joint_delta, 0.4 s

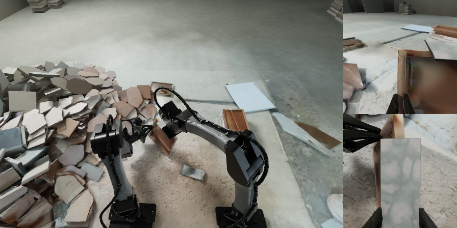R joints 43 110 90 -44 3 3, 348 81 133, 35 26 -90, 63 -78 3, 48. L joints 17 124 38 69 64 13, 416 198 73, 67 -73 -12, -74 -68 4, 9. Camera -101 43 824, 64 4 -77, 4 -100 -2

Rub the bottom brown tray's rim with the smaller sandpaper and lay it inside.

R497546550478485498455 L495500501504520507491
